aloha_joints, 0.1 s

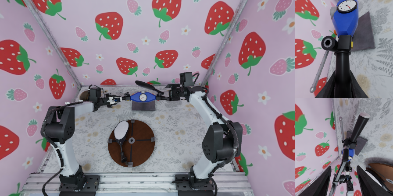R joints 6 99 87 -34 -23 92, 466 -188 225, 58 46 -67, -74 -5 -67, 59. L joints -4 119 74 8 40 77, 515 156 102, 55 -70 -46, -72 -12 -68, 29. Camera -51 -57 802, 63 0 -77, -1 -100 0
[-0.073, 2.083, 1.293, 0.138, 0.706, 1.348, 0.31, 0.113, 1.733, 1.517, -0.594, -0.399, 1.607, 0.63]

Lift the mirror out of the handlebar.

[-0.075, 2.073, 1.283, 0.149, 0.685, 1.339, 0.00, 0.138, 1.748, 1.583, -0.665, -0.362, 1.997, 0.63]
